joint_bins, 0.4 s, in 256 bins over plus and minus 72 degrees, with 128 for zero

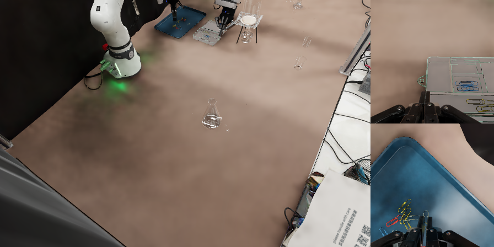R joints 34 33 52 -137 -48 149 -95, -28 -42 37, -3 2 -100, -62 78 3, 7. L joints -68 35 6 -118 -113 159 134, 300 -40 28, 0 -64 -77, -100 1 0, 2. Camera 845 -1142 900, -36 44 -82, 83 55 -7

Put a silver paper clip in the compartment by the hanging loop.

105 123 126 129 138 128 125 20 128 128 128 128 128 128 128 0
